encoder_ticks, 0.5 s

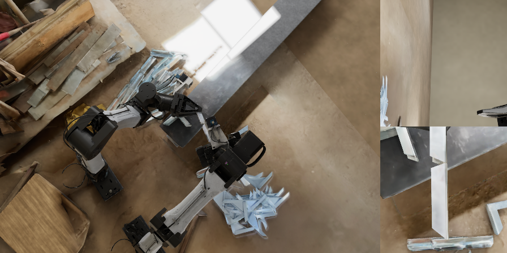R joints 10 117 130 -90 -26 -65, 398 -21 284, 12 46 -88, 97 -23 1, 95. L joints 13 104 41 63 62 -91, 426 112 221, 66 -76 0, 2 1 100, 25. Camera 242 -98 1319, 11 16 -98, 82 -58 0
2157,3380,3527,1020,1754,1311,95,2199,3233,2516,2762,2757,1011,25

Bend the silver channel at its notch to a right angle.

2189,3384,3461,1082,1762,1332,83,2199,3233,2516,2762,2757,1011,21
